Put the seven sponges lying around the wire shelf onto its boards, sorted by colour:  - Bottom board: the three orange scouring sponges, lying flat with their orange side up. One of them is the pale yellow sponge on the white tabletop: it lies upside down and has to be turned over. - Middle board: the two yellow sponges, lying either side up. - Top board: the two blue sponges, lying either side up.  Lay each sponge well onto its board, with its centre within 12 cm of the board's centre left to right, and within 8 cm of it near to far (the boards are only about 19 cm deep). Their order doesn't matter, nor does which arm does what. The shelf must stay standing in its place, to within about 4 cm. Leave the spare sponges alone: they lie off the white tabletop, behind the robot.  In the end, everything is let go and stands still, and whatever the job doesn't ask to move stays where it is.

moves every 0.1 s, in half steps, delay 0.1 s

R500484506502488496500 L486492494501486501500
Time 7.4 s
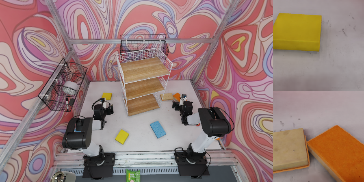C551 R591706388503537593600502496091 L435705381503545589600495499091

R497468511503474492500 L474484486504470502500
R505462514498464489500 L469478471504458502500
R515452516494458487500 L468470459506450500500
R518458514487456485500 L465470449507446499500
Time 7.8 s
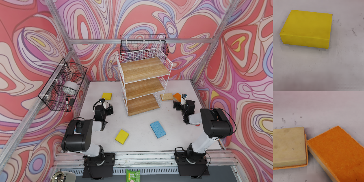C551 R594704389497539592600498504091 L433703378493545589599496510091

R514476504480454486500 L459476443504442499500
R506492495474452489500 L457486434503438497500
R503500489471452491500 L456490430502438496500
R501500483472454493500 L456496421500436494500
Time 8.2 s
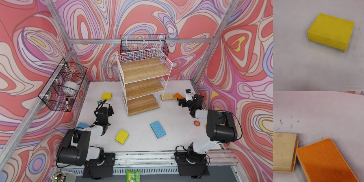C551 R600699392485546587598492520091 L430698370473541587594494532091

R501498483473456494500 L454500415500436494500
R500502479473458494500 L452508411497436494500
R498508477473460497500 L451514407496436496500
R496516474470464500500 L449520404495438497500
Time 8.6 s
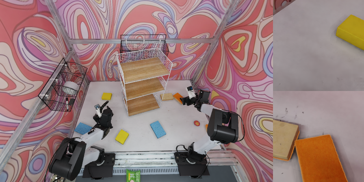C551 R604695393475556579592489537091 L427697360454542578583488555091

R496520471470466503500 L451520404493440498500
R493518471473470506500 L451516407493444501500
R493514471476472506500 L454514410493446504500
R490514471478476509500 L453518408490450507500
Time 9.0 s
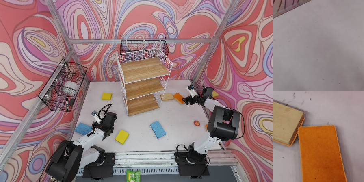C551 R607696392468565569587491549091 L422701347438547563566487574091

R489510472481480509500 L454518413488456508500
R486510475485484511500 L460512428490466509500
R487506479488486511500 L465504437491472511500
R488504484490488509500 L472500447489476512500
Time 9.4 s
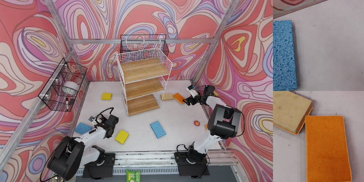C551 R607697390464570562583494555091 L418706336428551548550490586091

R491502487492490510500 L476496452491480514500
R489502488492490510500 L477494456491484514500
R489502488494492511500 L479490465494488514500
R489502491494492511500 L479488471491490514500
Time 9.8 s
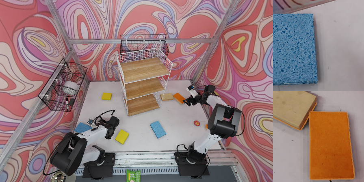C551 R608697389463572559582496557091 L416708331425552540542491590091

R489500491494494511500 L479488471488492516500
R490500492495494510500 L480488469486494518500
R493500493495496507500 L479488468486494518500
R495500494497496505500 L482488471486496518500
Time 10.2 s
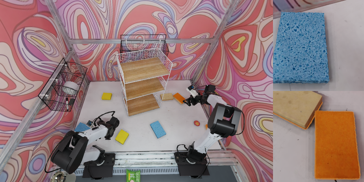C551 R607697388459572556580500559091 L415708328423552536538493592091

L483486478488498516500
L485484481488500516500
L487484485489500515500
L487484485489500515500
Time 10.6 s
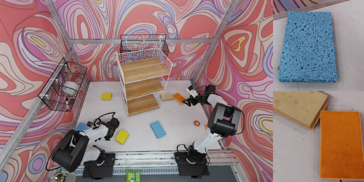C551 R606697387456571555580502561091 L415709326422552534537495593091

L486484488489502515500
L486484488491502514500
L488486489491502514500
L492488491494502511500
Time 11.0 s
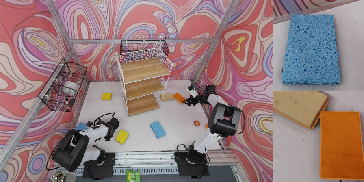C551 R606697388456571555580502561091 L414708325420551533537497593091

L495492494495502507500
L497496497
hold
hold
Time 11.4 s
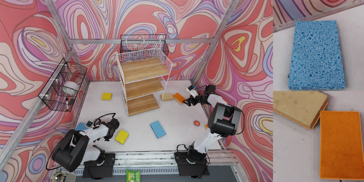C551 R606697388456571555580502561091 L413706324419548532537501593091

hold
L499510520507502496500
L499518538516502491500
L488526540517502492500
L475532536514502495500
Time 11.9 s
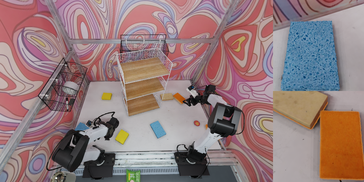C551 R606697388456571555580502561091 L413707327419548534538498593091

L469532531510504496500
L468528534511504498500
L471526537511506498500
L473526535510508496500
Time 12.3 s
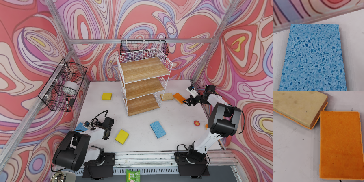C551 R606697388456571555580502561091 L406712328418547532535497594091

L474530531506508495500
L477528531506508495500
L481526533507508493500
L484522530507508493500
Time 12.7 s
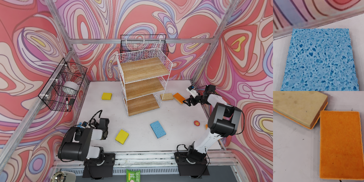C551 R606697388456571555580502561091 L400717328416546529534501594091

L486518529509508492500
L487516528510508493500
L487514525510508493500
L489514523510508493500
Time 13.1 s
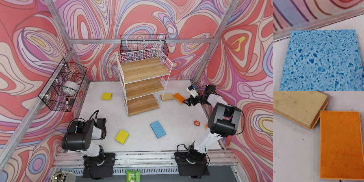C551 R606697388456571555580502561091 L396720329416547528533504594091

L490512519509508492500
L494518511503508492500
L500518508503508492500
L505516509502508490500
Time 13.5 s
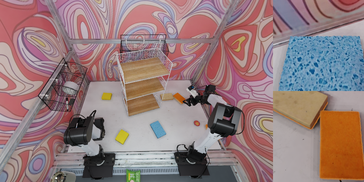C551 R606697388456571555580502561091 L393720330416546528532503595091

L508516506500510492460
L510516505499510490460
L508516503500508492460
L508516503502508490460
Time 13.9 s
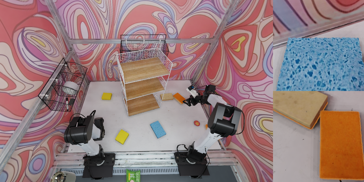C551 R606697388456571555580502561091 L393721330416546528533503594066

L508516503500508492460
L508514503498506491460
L509500510503506495490
L509484519509504495490
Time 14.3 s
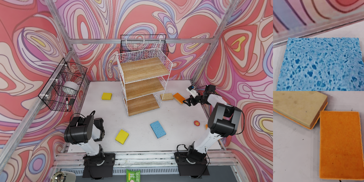C551 R606697388456571555580502561091 L393721330416546530534500594065

L513470521509504495490
L514456522510502496490
L516444521507498499490
L513440515503496503490
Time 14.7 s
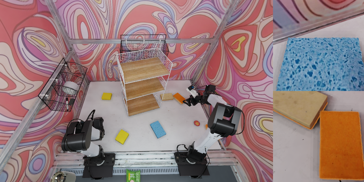C551 R606697388456571555580502561091 L395719332420549534538498593065

L508448503497494503490
L503456492491492505490
L498466489495490507490
L496470496501490507490
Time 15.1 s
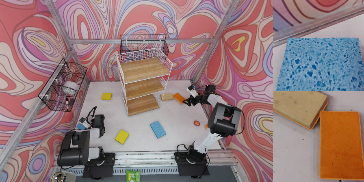C551 R606697388456571555580502561091 L398714334422553533540502592065

L492470500508490509490
L490466507512490511490
L491462514515492511490
L489460515518492511490
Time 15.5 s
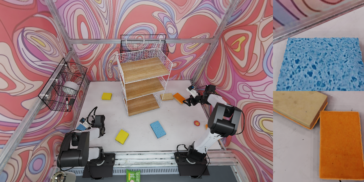C551 R606697388456571555580502561091 L398715332422555530539506592065

L489462512518492511490
L490472507512492511490
L493482504507494507490
L496490504504496504490
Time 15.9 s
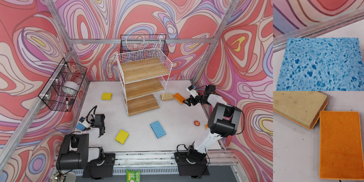C551 R606697388456571555580502561091 L398711333420551531537502593065

L497496503
hold
L500504500
L501506499
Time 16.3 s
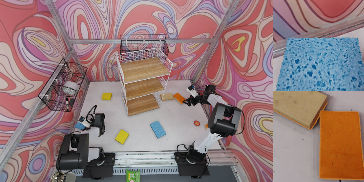C551 R606697388456571555580502561091 L397709334418549531535501594065

L501504499
L501504499
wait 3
L519480512511506501490
L538456525523510501490
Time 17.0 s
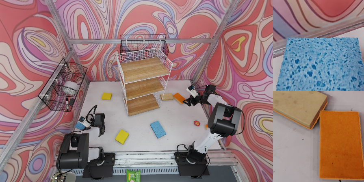C551 R606697388456571555580502561091 L397710334418549531536501593065

L569430526525520501490
L585414520521526503490
L597408507512532505490
L594412491504532507490
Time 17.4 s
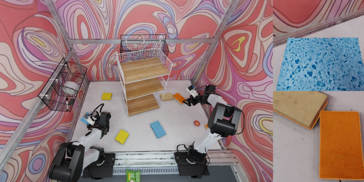C551 R606697388456571555580502561091 L411699342426543551551487585065

L589414479499532511490
L584414473498532513490
L581410470499534514490
L577406469501534516490
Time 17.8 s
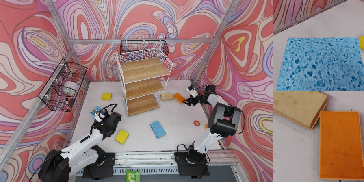C551 R606697388456571555580502561091 L431683344441539571570482569065

L574404469503534519490
L571402468505534520490
L571404468506532522490
L571404468506532522490
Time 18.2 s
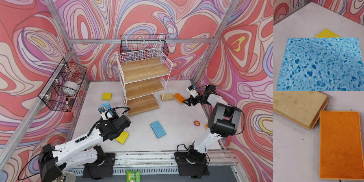C551 R606697388456571555580502561091 L449667342459534585585481549065

L571402468506532524490
L568402468507532526490
L569402473508530527490
L572404478508528530490
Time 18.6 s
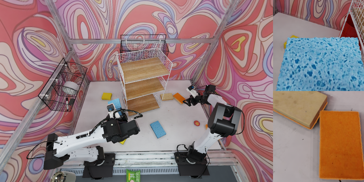C551 R606697388456571555580502561091 L467651338477529593595483528065

L581404489508522527490
L591404496510520526490
L596406508509514525490
L597406515507512523490
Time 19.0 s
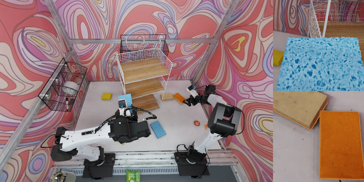C551 R606697388456571555580502561091 L485635337489524597598487514065

L593404532506508522490
L591404545505506520490
L571408570503502519490
L557412594500498518490
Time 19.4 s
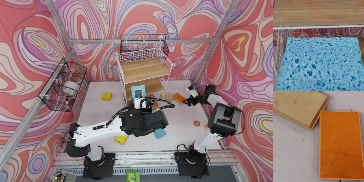C551 R606697388456571555580502561091 L503620342493520598599490509065

L533434599499498517490
L525452593496502514490
L520470585495504512490
L519478563495506510490
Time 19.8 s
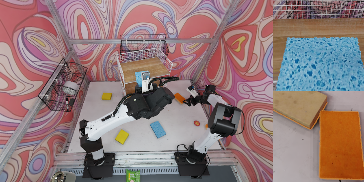C551 R606697388456571555580502561091 L507608357486518597599495515065

L515486567497508505490
L506494573497508505490
L499494589497506503490
L505498574497506503490
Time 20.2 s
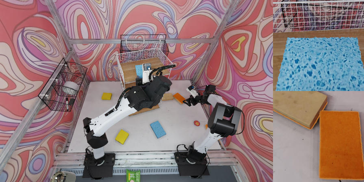C551 R606697388456571555580502561091 L506606368484518597599497516065

L506508570497508503490
L499514562497508500490
L495514561499508499490
L494516554497508500490
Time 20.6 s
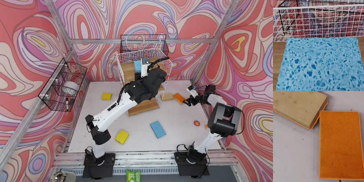C551 R606697388456571555580502561091 L504607379482519597598499518065

L498516542497508500490
L502514533499510499490
L501518531497508500490
L500516527499508499490
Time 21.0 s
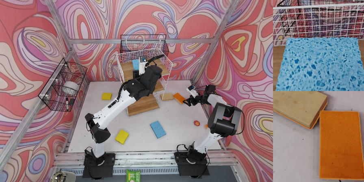C551 R606697388456571555580502561091 L502610385482520596598501518065

L497504521500506497490
L499506517500506497490
L498504513500506497490
L496508514499506499490
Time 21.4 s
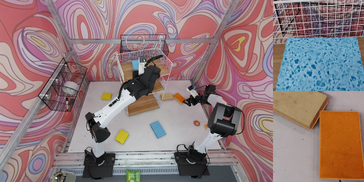C551 R606697388456571555580502561091 L502613388482521596598502518065

L495506512499506499490
L495498510499506499490
L497500505499506499490
L497500505499506499522
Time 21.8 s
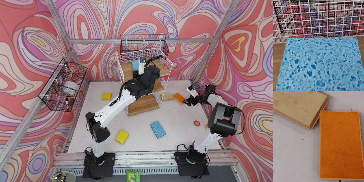C551 R606697388456571555580502561091 L502614389482521596598502518065

L496500504499506499522
L496500504499506499519
L496500504499506499500
L496500504
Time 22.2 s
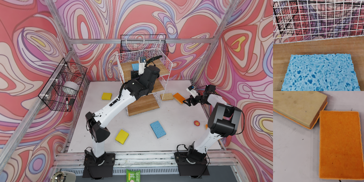C551 R606697388456571555580502561091 L502614389482521596598503517086

L496500501
hold
hold
hold
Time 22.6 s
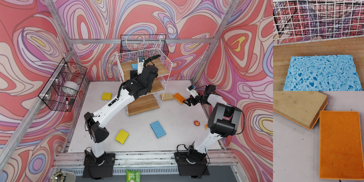C551 R606697388456571555580502561091 L501614390484522596599502516086

hold
hold
R516514521502502496500
R532526539506502492500
R536550549503502492500
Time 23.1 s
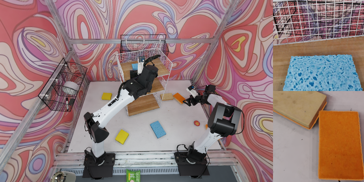C551 R607698389457571555580502560091 L501614390484522596599502515086

R534566547500502492500
R523556538500502492500
R508556530499500493500
R496556525499500493500
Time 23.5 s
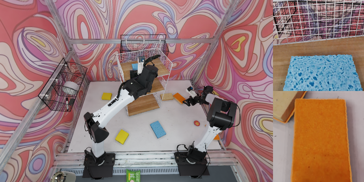C551 R611709394459574554581502559091 L501614390484522596599502516086

R486554529497498494500
R477552529496498496500
R473540530
R477528531
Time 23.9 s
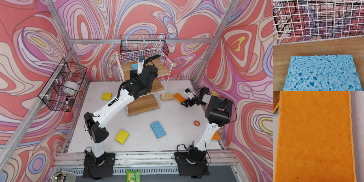C551 R610718397460576551580502559091 L501614390484522596599502516086

R483518529500500497500
R485516525
R483514520
R482514516
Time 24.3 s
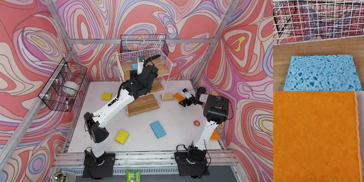C551 R608722401461577551580501560091 L501614390484522596599502516086

R485510511
R488510505
R490510501497500500460
R490510501497500500460
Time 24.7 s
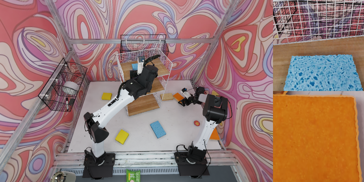C551 R607722402461576552580501559082 L501614390484522596599502516086

R490510501497500500460
R492510500496500498460
R493510498496500498460
R496510496497500500460
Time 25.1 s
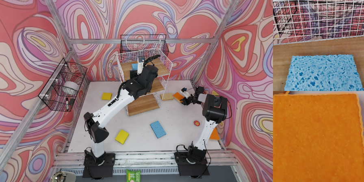C551 R607722403461576552581500559057 L501614389484522596599502516086

R500494494
R504478496500498500490
R505458493
R506438489
